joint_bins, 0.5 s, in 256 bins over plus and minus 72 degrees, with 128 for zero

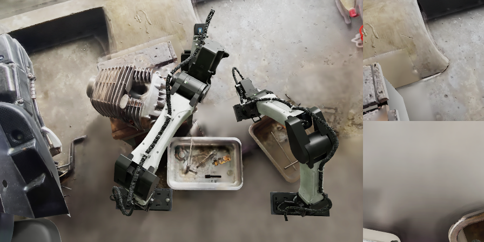R joints 27 132 79 -34 2 11, 364 -109 -208, 7 1 -100, 27 -96 1, 53. L joints -29 104 100 -40 -23 -20, 467 107 142, 78 2 -63, 2 -100 0, 36. Camera 75 132 880, 22 3 -97, 3 -100 -2

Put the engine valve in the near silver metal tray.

96 148 160 116 127 82 106 128 128 128 128 128 128 97
